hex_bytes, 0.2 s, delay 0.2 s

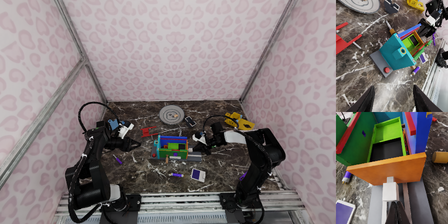R 160 827 412, -83 55 -8, 7 24 97, 0. L -176 707 390, 78 57 26, 60 -55 -57, 57. Camera 874, 0 75 66, 100 0 0

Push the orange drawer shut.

8027F98007FB8037FAFFF80080080080080080061F
